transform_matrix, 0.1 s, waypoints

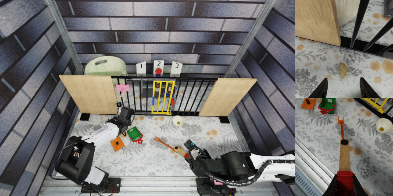R 87 -133 189, 50 39 -77, 66 -75 5, 23. L 358 224 90, 67 18 -72, 24 -97 -2, 52. Camera -128 70 886, 64 -1 -77, 0 -100 1
right matrix: 0.559 0.660 0.502 0.087 0.531 -0.750 0.394 -0.133 0.637 0.046 -0.770 0.189; gripper: 0.023
left matrix: 0.701 0.241 0.671 0.358 0.163 -0.970 0.178 0.224 0.694 -0.015 -0.720 0.090; gripper: 0.052

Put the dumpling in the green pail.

right matrix: 0.559 0.661 0.500 0.086 0.538 -0.749 0.387 -0.133 0.630 0.053 -0.775 0.189; gripper: 0.000
left matrix: 0.674 0.319 0.666 0.375 0.225 -0.948 0.226 0.228 0.703 -0.003 -0.711 0.043
